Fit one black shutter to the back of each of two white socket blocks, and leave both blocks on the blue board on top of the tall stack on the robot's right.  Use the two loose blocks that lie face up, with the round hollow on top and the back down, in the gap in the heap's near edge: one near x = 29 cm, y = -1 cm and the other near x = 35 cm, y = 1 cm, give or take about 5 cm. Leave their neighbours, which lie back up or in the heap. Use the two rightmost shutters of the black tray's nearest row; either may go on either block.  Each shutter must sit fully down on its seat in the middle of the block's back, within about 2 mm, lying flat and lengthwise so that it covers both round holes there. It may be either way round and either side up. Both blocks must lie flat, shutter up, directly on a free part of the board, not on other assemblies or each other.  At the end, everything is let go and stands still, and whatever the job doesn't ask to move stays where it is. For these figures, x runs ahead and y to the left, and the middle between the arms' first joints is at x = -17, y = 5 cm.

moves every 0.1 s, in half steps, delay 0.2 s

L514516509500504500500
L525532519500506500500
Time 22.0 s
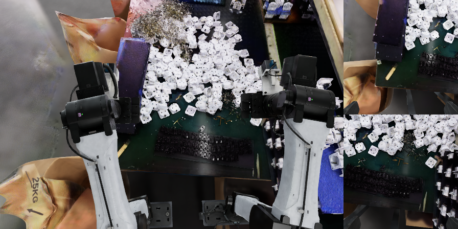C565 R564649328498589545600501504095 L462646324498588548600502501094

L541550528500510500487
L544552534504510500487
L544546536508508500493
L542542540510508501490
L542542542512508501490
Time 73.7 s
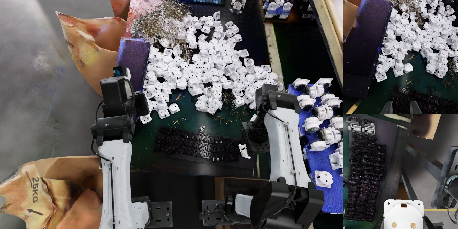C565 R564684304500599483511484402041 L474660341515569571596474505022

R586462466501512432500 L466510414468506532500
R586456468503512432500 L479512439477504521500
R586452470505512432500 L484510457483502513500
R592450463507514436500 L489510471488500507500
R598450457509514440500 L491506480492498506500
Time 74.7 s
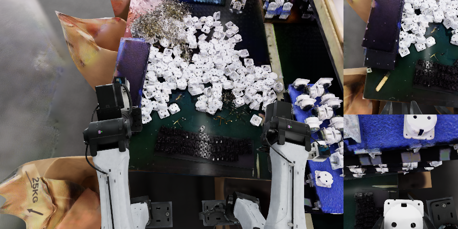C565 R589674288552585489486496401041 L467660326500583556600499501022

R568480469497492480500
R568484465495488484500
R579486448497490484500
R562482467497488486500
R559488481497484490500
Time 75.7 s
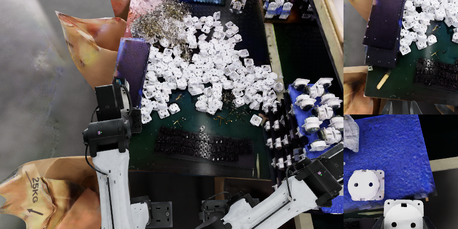C565 R607673268556582490481500402041 L467660325499584555600500502022

R542490492496492494500
R541490490496494492500
R541488488499496490500
R541484488499498490500
R539486488497498490500
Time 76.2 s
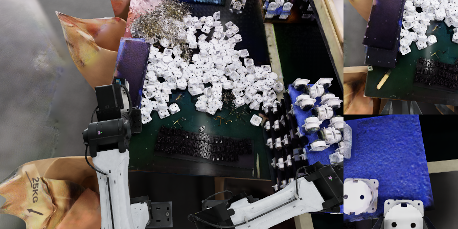C565 R611675265552585492486500401041 L467660325499584555600500502022

R537484490497498490500
R534482494497500488500
R530480496497500488500
R530480496497502488500
R530480496497502488500
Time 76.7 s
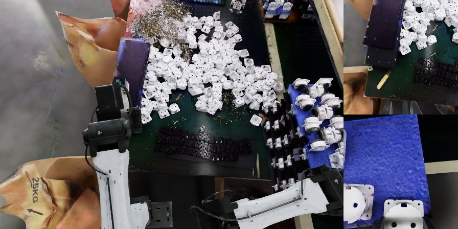C565 R612676264551586493487500401041 L467660325499584555600500502022

R530480496497502488500
R526478493497502488500
R518480493497502488500
R512486493496504492500
R504492494
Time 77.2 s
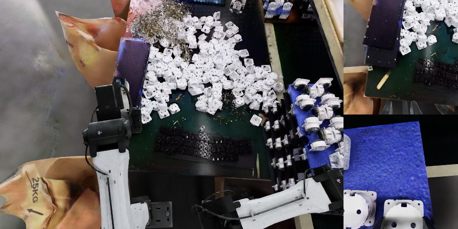C565 R615674264553584494488501401041 L467660325499584555600500502022

R500496496
hold
hold
hold
hold
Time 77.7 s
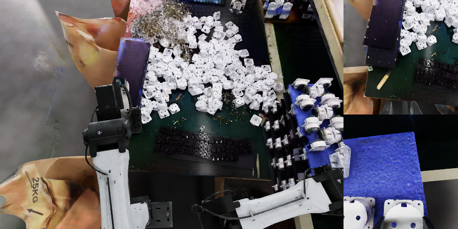C565 R616673263556583491486499401041 L467660325499583555600500502022

R506508500
R512512501
R516514503
R514522503
R508526500
R502526500
R500530500
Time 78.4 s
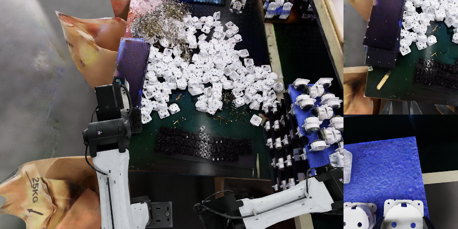C565 R619673264557582491486499401041 L467660325499583555600500502022

R498532500
R498530500
R496524500
R498516500
R498516500500498504514
